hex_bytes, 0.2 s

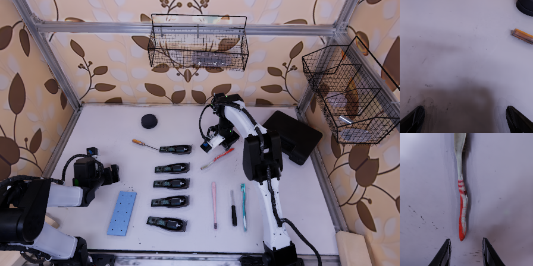R 100 799 591, 1 100 0, -62 0 79, 33. L -384 834 492, -6 64 76, 99 -7 14, 93. Camera 862, 0 77 64, 100 0 0

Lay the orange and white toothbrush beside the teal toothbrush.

7FB8057FC800800800A0E800800800800800800000
